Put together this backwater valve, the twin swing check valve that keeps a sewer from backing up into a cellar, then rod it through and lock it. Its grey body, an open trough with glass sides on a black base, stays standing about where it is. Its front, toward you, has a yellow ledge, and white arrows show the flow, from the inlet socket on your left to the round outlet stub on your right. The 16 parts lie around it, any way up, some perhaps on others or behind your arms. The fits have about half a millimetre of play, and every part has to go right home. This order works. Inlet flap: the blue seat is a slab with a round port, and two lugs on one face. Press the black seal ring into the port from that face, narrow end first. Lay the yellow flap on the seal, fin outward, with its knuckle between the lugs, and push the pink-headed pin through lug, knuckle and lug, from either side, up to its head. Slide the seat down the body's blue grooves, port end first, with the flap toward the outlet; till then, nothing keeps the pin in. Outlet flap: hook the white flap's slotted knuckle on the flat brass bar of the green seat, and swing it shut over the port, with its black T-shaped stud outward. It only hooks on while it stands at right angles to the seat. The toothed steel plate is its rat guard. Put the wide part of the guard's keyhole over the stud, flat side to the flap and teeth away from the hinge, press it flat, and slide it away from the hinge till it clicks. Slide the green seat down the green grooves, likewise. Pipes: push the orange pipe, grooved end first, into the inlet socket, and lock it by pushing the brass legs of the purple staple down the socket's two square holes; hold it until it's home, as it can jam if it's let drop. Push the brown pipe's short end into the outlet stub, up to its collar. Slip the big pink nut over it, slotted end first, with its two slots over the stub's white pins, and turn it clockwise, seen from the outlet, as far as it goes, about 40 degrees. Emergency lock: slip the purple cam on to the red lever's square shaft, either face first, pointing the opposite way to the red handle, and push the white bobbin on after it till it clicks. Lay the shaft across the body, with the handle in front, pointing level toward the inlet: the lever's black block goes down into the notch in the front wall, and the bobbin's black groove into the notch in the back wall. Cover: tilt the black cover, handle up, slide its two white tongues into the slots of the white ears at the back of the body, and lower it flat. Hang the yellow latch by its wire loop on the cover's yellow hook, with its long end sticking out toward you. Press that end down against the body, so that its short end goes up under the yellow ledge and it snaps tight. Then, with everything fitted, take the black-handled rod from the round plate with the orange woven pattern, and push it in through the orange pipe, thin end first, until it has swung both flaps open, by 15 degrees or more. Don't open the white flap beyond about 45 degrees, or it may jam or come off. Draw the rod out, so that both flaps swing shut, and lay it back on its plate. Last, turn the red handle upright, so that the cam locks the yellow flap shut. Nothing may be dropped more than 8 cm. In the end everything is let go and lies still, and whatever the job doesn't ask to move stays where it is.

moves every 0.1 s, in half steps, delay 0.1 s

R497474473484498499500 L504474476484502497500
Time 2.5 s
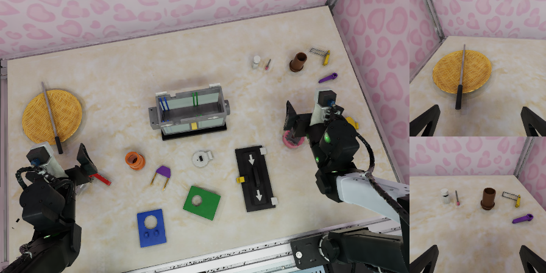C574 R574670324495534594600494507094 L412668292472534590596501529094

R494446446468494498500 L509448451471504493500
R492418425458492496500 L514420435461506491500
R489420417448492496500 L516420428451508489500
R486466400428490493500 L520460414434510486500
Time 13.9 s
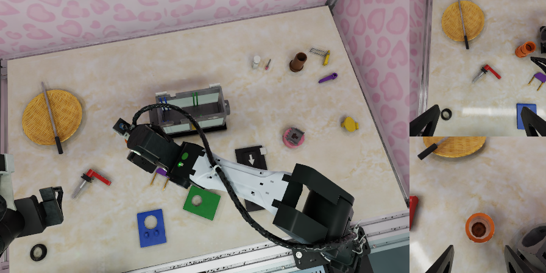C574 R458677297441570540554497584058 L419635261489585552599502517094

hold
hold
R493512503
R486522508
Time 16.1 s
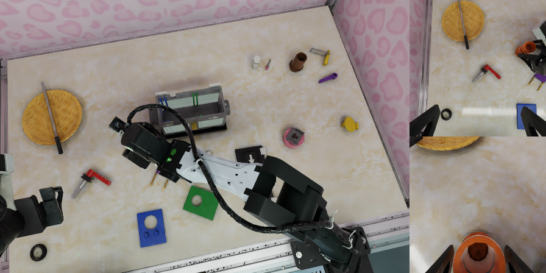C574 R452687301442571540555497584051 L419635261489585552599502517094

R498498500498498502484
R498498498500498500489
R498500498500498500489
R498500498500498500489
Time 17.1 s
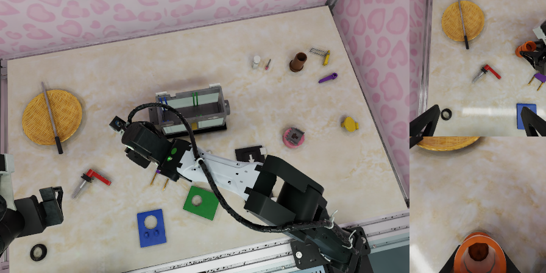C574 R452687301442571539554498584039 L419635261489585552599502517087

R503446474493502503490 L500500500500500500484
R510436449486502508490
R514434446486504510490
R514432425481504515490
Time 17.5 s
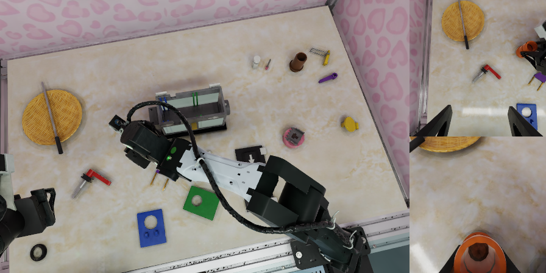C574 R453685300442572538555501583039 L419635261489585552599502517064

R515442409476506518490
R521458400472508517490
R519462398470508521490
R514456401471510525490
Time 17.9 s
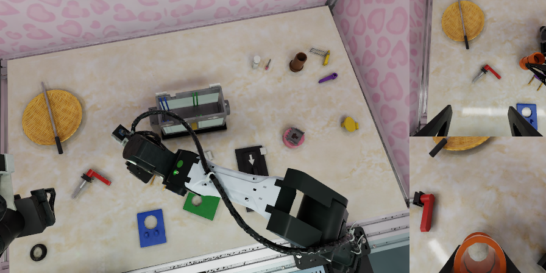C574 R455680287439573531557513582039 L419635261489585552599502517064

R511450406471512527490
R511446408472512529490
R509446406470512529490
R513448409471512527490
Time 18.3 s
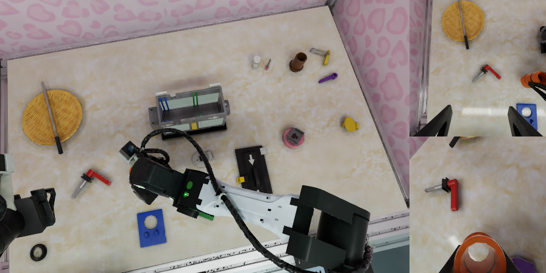C574 R458678272434572523558529576039 L419635261489585552599502517064

R511450408471512527490
R513452407471512527490
R515454411471512527490
R514458415466514530490
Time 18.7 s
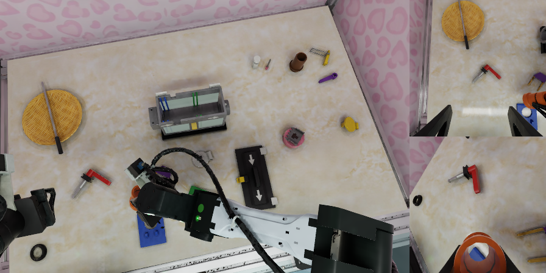C574 R460675258429568516558544568039 L419635261489585552599502517064

R513460421461516533490
R510464447457518535490 L519502495499516496500
R504466468457518537490 L536504490498530491500
R498464489456516539490 L553508488498544487500
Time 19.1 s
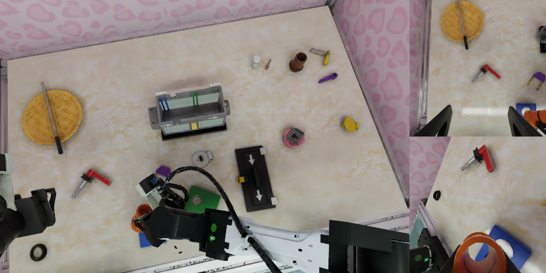C574 R463675247423563509557562554039 L420635262491585553599502515064

R494464499456516539490 L561512481497552485500
R492468509456514539490 L563518477495554483500
R492474519454514538490 L566524476493556482500
R493488525455514536490 L570536474493558482500
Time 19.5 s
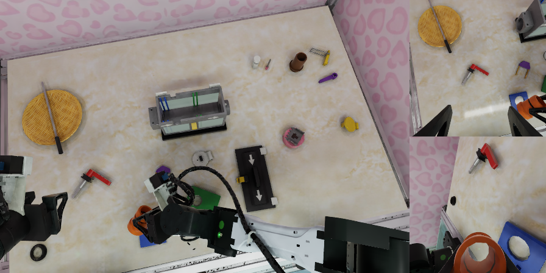C574 R462672246414552504550580535039 L427635261507584554600497492064

R495500526453512534490 L572546473491560480500
R495502526455510532490 L577564470490558480500
R495494526457510535490 L581574470491558480500
R495486515468506529490 L566560474493544484500
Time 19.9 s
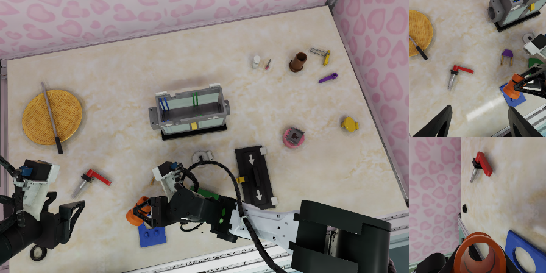C574 R461675252409541501540591511039 L436641258525584548594490467064

R497484514471506527490 L559560480497542485500
R497484516471506527490 L553562488501540484500
R501490516473506525490 L549566487499538486500
R504494511483504517490 L547564486497536485500
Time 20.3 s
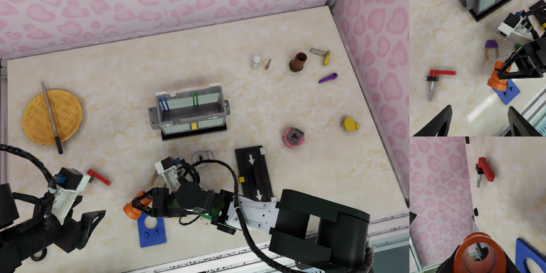C574 R459675255405530499530595495039 L444651255538584539585484450064

R506486503490502512490 L543552490501532486500
R505482497496500509490 L541548489501528486500
R507486497499500508490 L537542487498524487500
R509490498 L531530487498520487500
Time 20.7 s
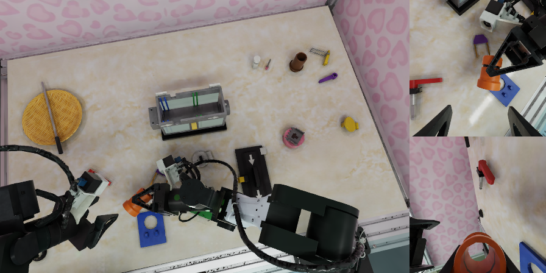C574 R458675257403525499525596489039 L448659254546582533577482439064

R509494498 L527528487498516489500
R509496498 L525526484496514489500
R504496499 L526528482494514489500
R502494500 L524526482494514489500
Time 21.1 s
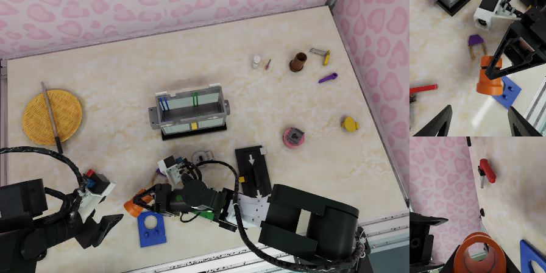C574 R459674256403524499524596488039 L450662255549581531572482434064

R500496500 L524526480494514489500
L526526478494514489500
L524522480494512489500
L520518479494508491500
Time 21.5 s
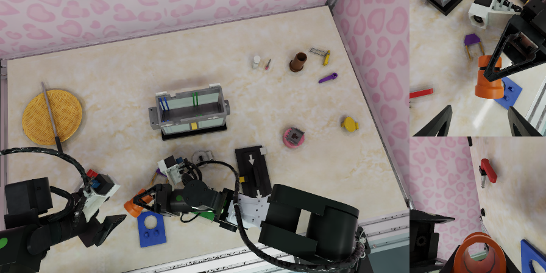C574 R459674256403523499523597489039 L451665255551581529569481430064

L518512481494506491500
L516510479492506490500
L516510479492506490500
L516510479492504490500
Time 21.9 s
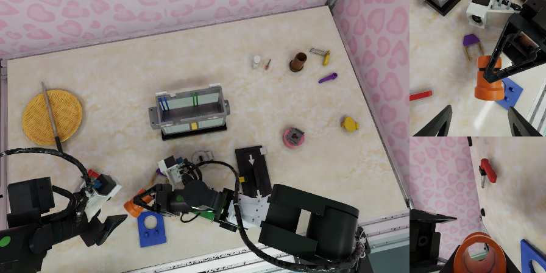C574 R459674256403523499523597489039 L452665255552581529568482429064

L514510480491504492500
L511506484493502495500
L506502489494502497500
L503502493
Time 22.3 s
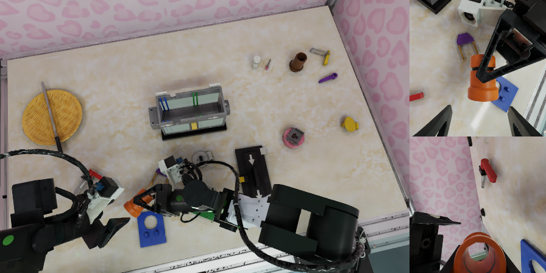C574 R459674256403523499523597489039 L453666253555579526566478428064

L501502496
hold
hold
hold
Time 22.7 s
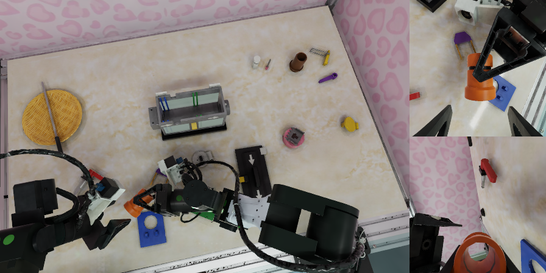C574 R459674256403523499523597489039 L454666252556579525566476429064

hold
L507512503
L515524507
L513522508
L509520516502494500500
L506516521504492501500
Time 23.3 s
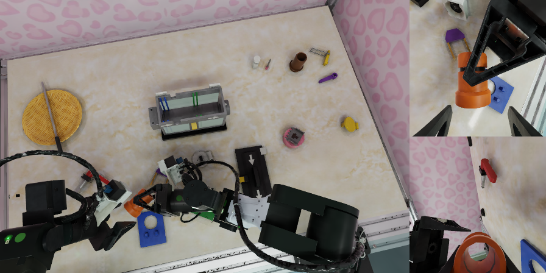C574 R459674256403523499523597489039 L457670251557579522564474427064

L506518521504492501500
L503512519504492501500
L500510520504494503500
L502510521506494503500
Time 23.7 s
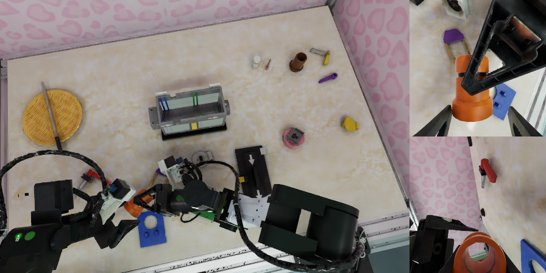C574 R459674256403523499523597489039 L458672252557579522564474428064

L501510516504494503500
L499512516504494503500
L499512518504494503500
L499510516504494503500
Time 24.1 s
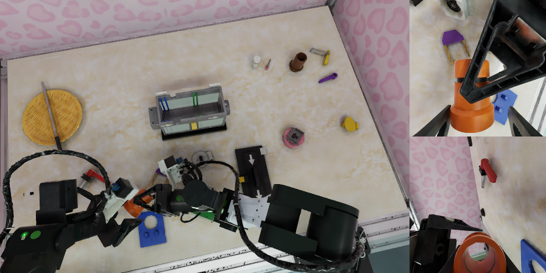C574 R459674256403523499523597489039 L460674252558579522564474428064

L497506516503494505500
L495502515505494505500
L493500515505494505500
L492500513503494505500
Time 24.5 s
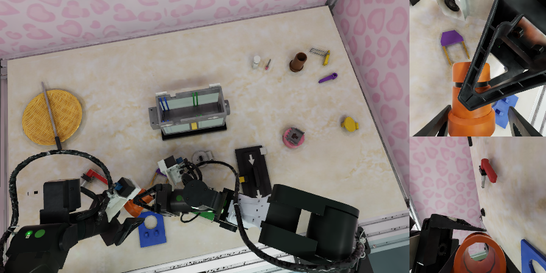C574 R459674256403523499523597489039 L461675253558578522564473428064

L492500513503494505500
L492500511503496505500
L492500509
L495500505
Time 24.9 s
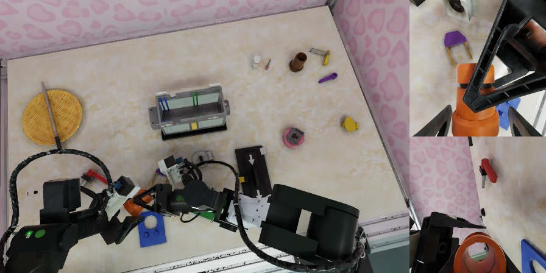C574 R459674256403523499523597489039 L460675254557579524565475429064

L497498504
hold
hold
hold
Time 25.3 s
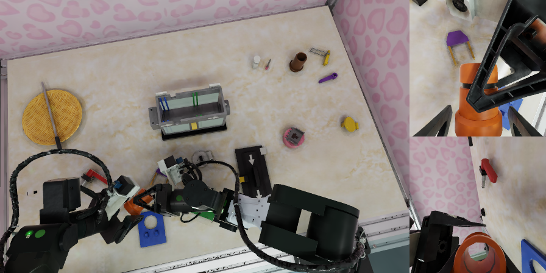C574 R459674256403523499523597489039 L460675254556579524566476429064

L500498502500500500471
L500498502500500500471
L500498502500500500485
L502498500500500498490
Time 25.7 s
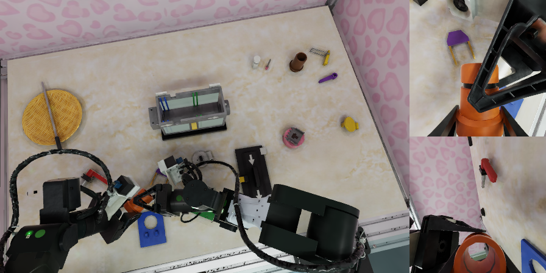C574 R459674256403523499523597489039 L459675254555580525566476429046

L502498500500500498490
L502498500500500498490
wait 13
R500500500500500500514
R500500500500500500509
R500500500500500500506
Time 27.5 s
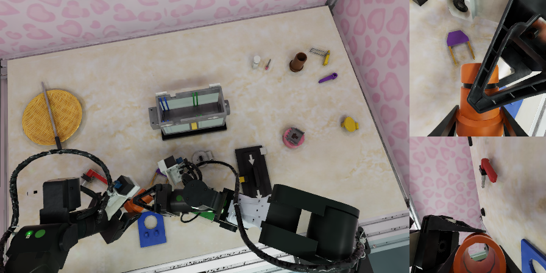C574 R459674256403523499523597489045 L460675254556579525566476429046

hold
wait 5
R510498502
R518496501
R532494502
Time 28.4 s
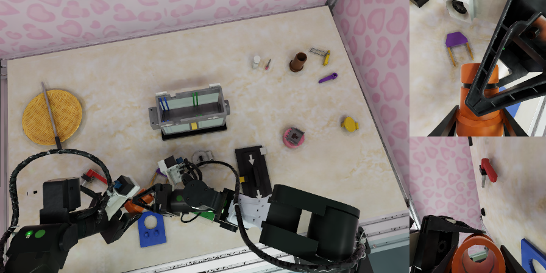C574 R459674256403523499523597489048 L460675254557579524566475429046

R536492503
R534490502
R527488499
R521490498
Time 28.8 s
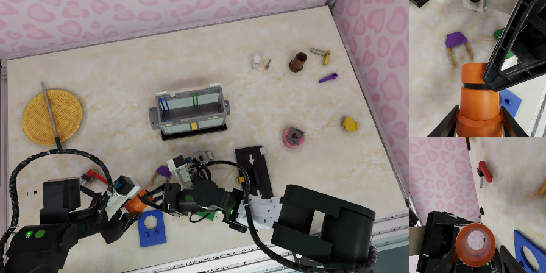C574 R465673257403525500525596487048 L460675254557579524566475429046

R517492497
R517490497
R517490497
R517488497503496505500
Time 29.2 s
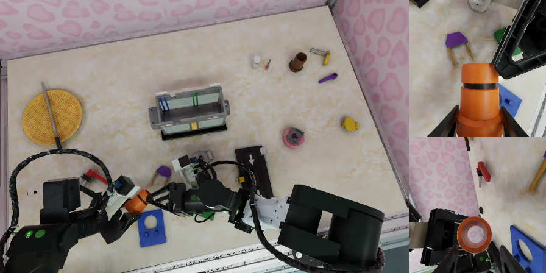C574 R469673257403525500525596487048 L460675254557579525566475429046

R511490498503496505500
R505492497503496505500
R501494496
R501494496
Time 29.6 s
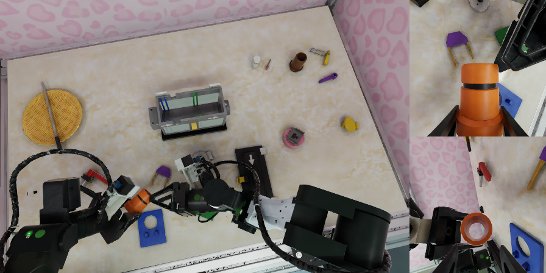C574 R470672257403525500524596487048 L460675254556579525566475429046

R501496496
R501496496
R500496498
hold
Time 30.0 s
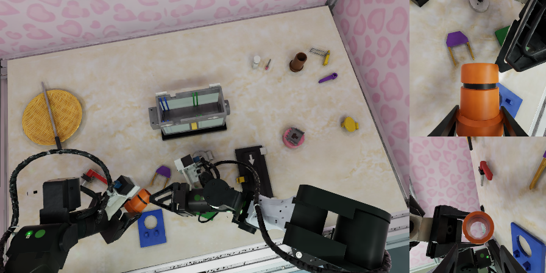C574 R470671256403524500524596488048 L460675254556579525566475429046

hold
hold
R500504500
R502506500
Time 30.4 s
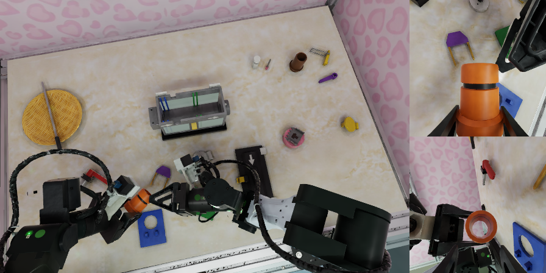C574 R470671256403523499523597489048 L460675254556579525566475429046

R502506500
R500504500 L493498529511508508490
L485498558520516514490
R500504500 L485498556520516512490
L482492574528522515490
L479492581533526518490
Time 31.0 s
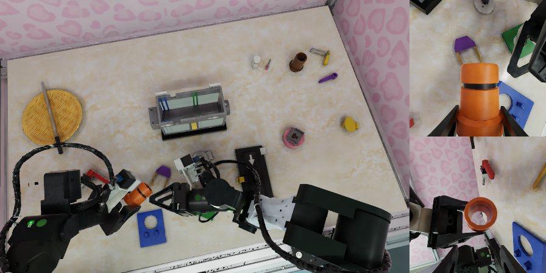C574 R470671256403523499523597489048 L459676259554580526563482425046

R493506505510506488500 L474492597537528521490
R488510510520512477500 L470492604540530524490
R483510517528518469500 L470492604540530524490
R478502522535520466500 L470490606542532524490
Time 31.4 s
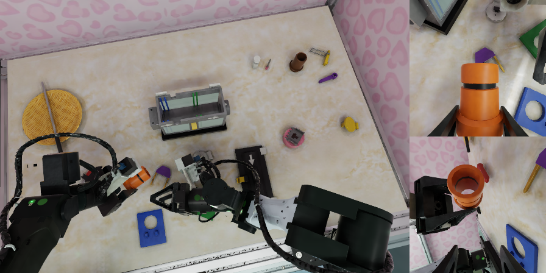C574 R471673257404527501527596491048 L456676270551580530555496417046

R479504527537522464500 L468490606542532524490
R484516530538526458500 L468490606542532526490
R491520529536526460500 L470492606538530523490
R495518528534524462500 L472494607536528523490
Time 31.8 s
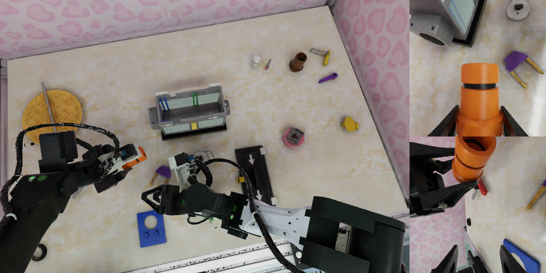C574 R466673260410540516541591506048 L452675286547579538540519410046

R499510526529522467500 L474496595531524520490
R497508528531522465500 L475498591533524520490
R493508527533524463500 L479500592537526521490
R491508527538524460500 L488510587535526521490
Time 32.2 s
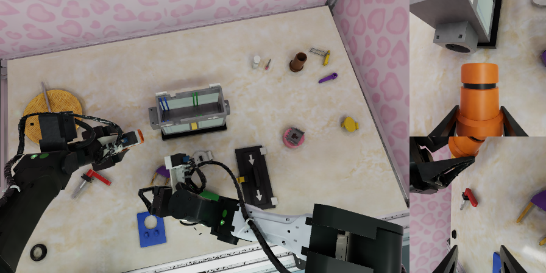C574 R464674263418549530555582515048 L449676299545578543526535410046

R495518528538526458500 L497520583531522518490
R502534531537528452500 L508526569522516512490
R507538530535526454500 L514526556517510509490
R512532525528522460500 L514516543513506505490
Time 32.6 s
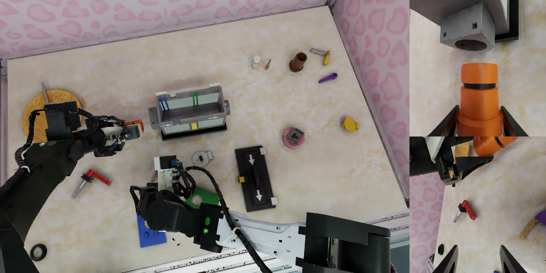C574 R460674267429553546568570522048 L448681309544576547515545412046

R512524525530522461500 L510504532511504504490
R508522524534524460500 L501496527510502502490
R502520523536524458500 L500494524508502501490
R507522520534524460500 L500494520506502501490
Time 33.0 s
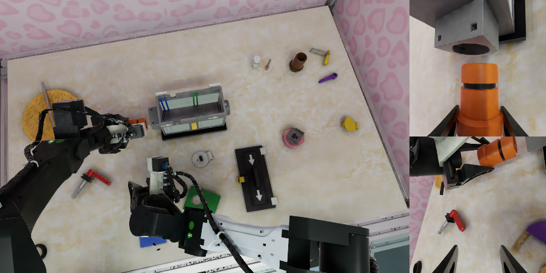C574 R459676270440556557577558525048 L450683311544576548513548413046

R515520519529522463500 L501496518
R516516521529522463500 L499498516
R514514521531522463500 L500500512
R511512516531522465500 L501500508
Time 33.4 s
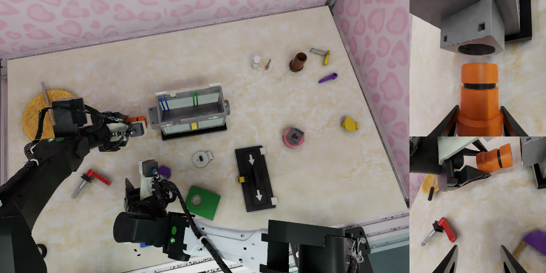C574 R457677273454554570587542525048 L450682312544575549513549414046

R517514509524516470500 L501498506
R522510504517512477500 L501498504
R524508504512510482500
R518504503508508487500
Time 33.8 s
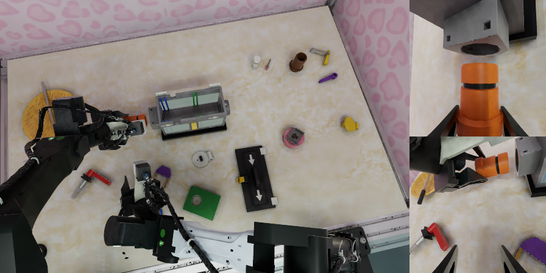C574 R457679275462552577592532524048 L450682313544575550512550414046

R514504501506506489500
R512504500506506489500
R511504498506506491500
R509506498503504494500
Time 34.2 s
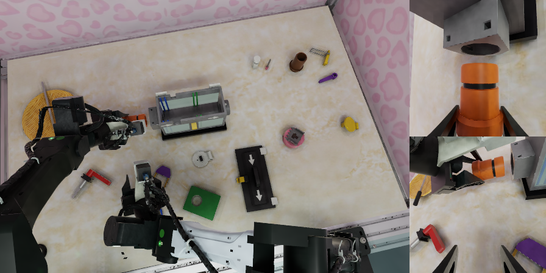C574 R458678275464551578593530523048 L450682313544575550512550414046

R507506497
R504504501
hold
hold
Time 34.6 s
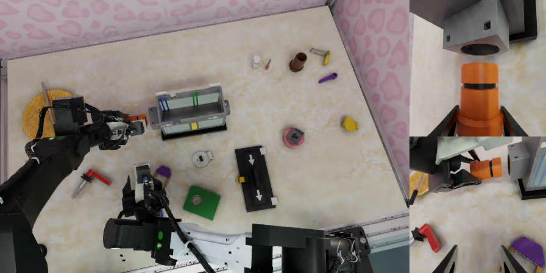C574 R459679275467551580594526522048 L450682313544575550512550414046

hold
L504500499
L508498499
L512498500
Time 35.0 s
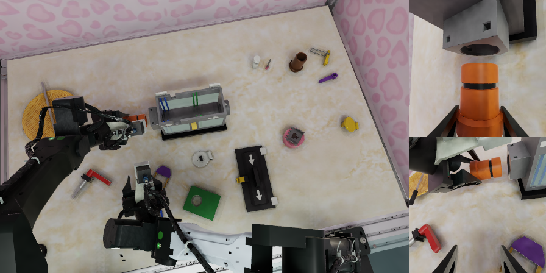C574 R459679275467551580594526522048 L450682313544575550512550414046

L514498501500498500490
L512496500
L510496502500494500490
L504496501498492500490
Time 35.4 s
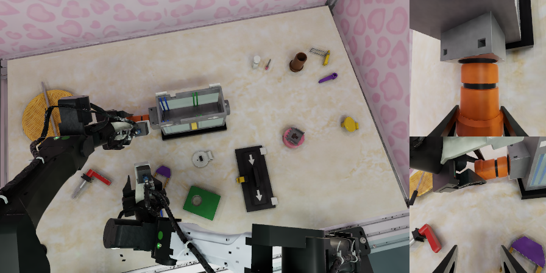C574 R459679275467551580594526522048 L453682313545575549510550414046

L500498500498492500490
L496498499498494498490
L496496499
L496496499
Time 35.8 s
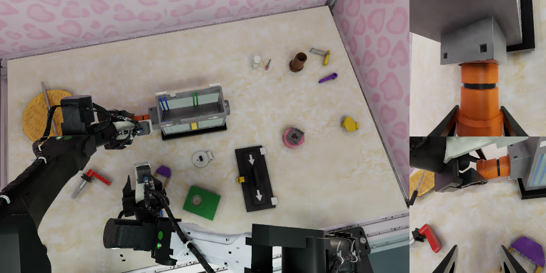C574 R459679275467551580594526522048 L453682314544575549511550414046

L496496499
L498496500
hold
hold
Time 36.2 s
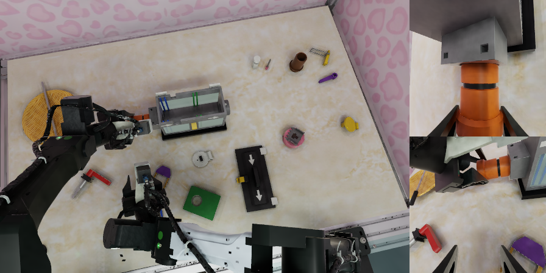C574 R459679275467551580594527522048 L454682314544575549513549414046

hold
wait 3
L504496501502500502490
L508496501502502502490
L507496503
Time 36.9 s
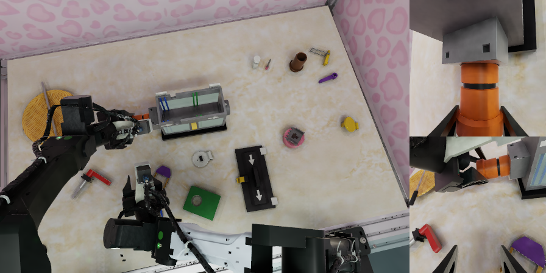C574 R459679275467551580594527522048 L453682314544575550513549414046

L511496504
L509496504
L509496504
L509496504
L509496504
L509496504
L509496504
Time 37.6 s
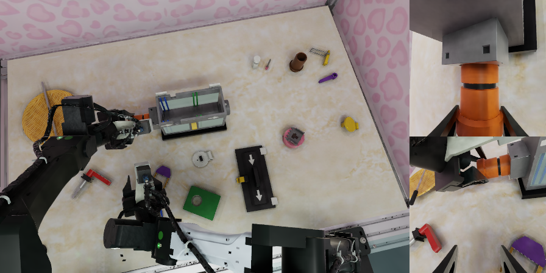C574 R459679275467551580594527522048 L454682314543575550513549414046

L509496504
L507498503
L507498503
L507498503
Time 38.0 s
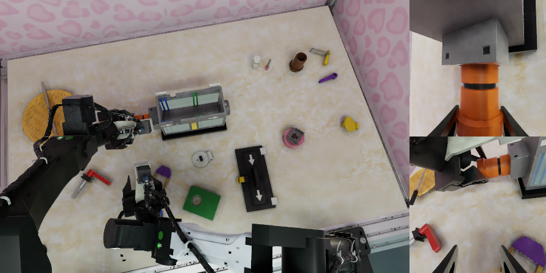C574 R459679275467551580594527522048 L454682314542576550513549414046

L507498503
L507498503
L507498503
L507498503
L502498502
L494496501500500498490
L490496500
L486496497498498500490
L485496495498496500490
L481496494
L487496495
L493496497498498500490
L494496497
L493496497
L493496497
L493496497
L493496497
L493496497
L493496497
L493496497
L494496497
L494496497
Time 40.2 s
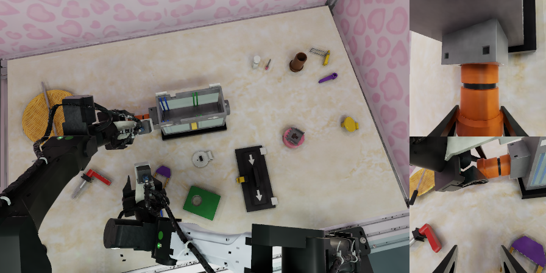C574 R459679275467551580594527522048 L454682313542576550513549414046

L494496499
L496498499
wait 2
L494500501
L487500502
L490500500
